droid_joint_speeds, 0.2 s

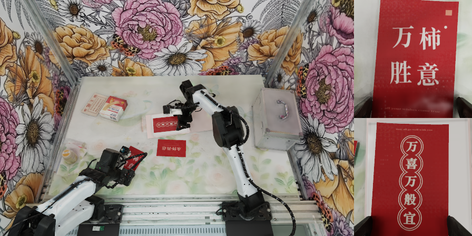R joints 24 144 122 -62 -28 -70, 435 -29 26, -10 47 -88, 99 11 -5, 89. L joints -21 54 13 -22 2 2, 184 222 14, 41 -19 -89, -42 -91 0, 95. Camera -150 -13 966, 54 -1 -84, -2 -100 0

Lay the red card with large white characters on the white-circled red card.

[0.01, 0.02, 0.05, -0.04, 0.01, 0.02, 0.10, 0.00, 0.00, 0.00, 0.00, 0.00, 0.00, 0.00]
